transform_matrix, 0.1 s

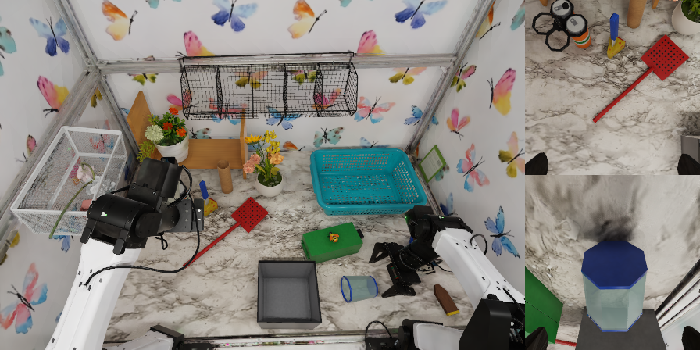R 166 -255 99, -5 42 -91, -100 -8 1, 91. L 236 253 326, 58 0 -82, -1 -100 -1, 92. Camera -132 63 886, 65 -1 -76, -2 -100 -1
right matrix: 0.067 -0.997 -0.047 0.166 -0.906 -0.080 0.415 -0.255 -0.417 0.014 -0.909 0.099; gripper: 0.091
left matrix: 0.818 -0.009 0.576 0.236 -0.011 -1.000 0.000 0.253 0.576 -0.007 -0.818 0.326; gripper: 0.092

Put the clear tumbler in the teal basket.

right matrix: 0.085 -0.995 -0.055 0.164 -0.908 -0.100 0.407 -0.244 -0.411 0.015 -0.912 0.073
left matrix: 0.818 -0.009 0.575 0.236 -0.011 -1.000 -0.001 0.253 0.575 -0.006 -0.818 0.326
